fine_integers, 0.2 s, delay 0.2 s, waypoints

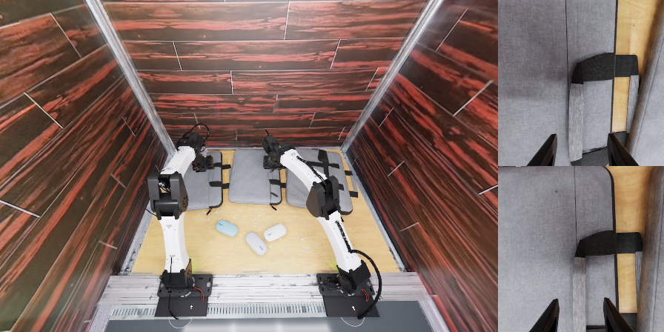R 527 -66 91, 44 -3 -90, -8 -100 -1, 45. L 514 282 87, 29 -17 -94, 9 -97 21, 45. Camera -46 59 801, 63 0 -78, -1 -100 -1
52735,-6558,9086,30476,-1194,7108,4505,51352,28183,8714,29136,1782,4253,4534

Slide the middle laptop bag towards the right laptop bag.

52792,-6525,8807,30460,-1157,6989,4499,51303,28161,8686,29139,1782,4218,4514
